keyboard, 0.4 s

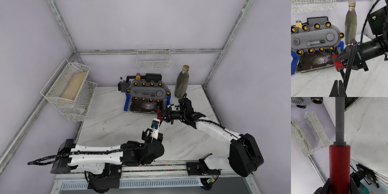R 89 679 404, -88 42 21, 30 85 -42, 24. L 56 590 288, 31 22 93, 95 2 -32, 0. Camera 881, 0 77 64, 100 0 0

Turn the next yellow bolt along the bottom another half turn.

R> a45 r3 w6 q2 l2 x24 L> a33 r4 w7 l1
